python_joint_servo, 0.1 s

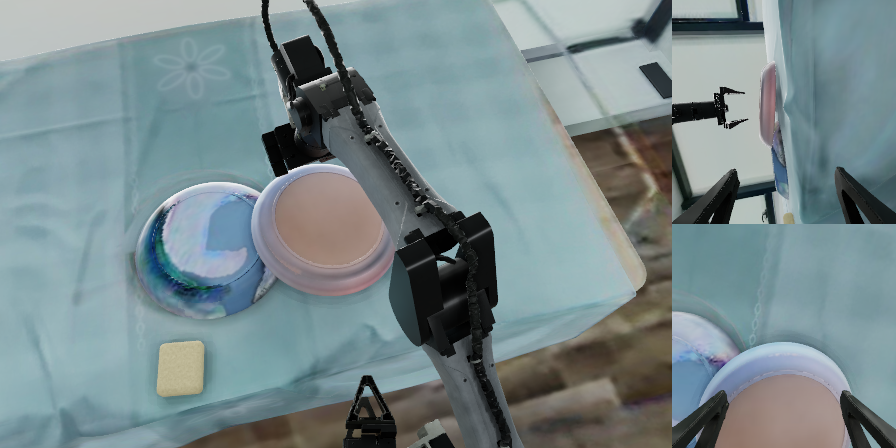R joints 13 141 139 -63 1 4, 561 -107 118, 41 6 -91, 15 -99 0, 93. L joints -83 130 35 69 -68 68, 196 -104 22, 96 -23 -16, -15 6 -99, 79. Camera 54 -25 809, 47 -12 -88, -25 -97 0
right.servo_j([0.221, 2.465, 2.419, -1.097, 0.025, 0.066])
right.gripper.move(0.093)
left.servo_j([-1.452, 2.263, 0.618, 1.207, -1.189, 1.183])
left.gripper.move(0.079)

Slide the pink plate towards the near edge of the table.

right.servo_j([0.227, 2.495, 2.450, -1.126, 0.030, 0.070])
left.servo_j([-1.457, 2.282, 0.627, 1.266, -1.177, 1.225])
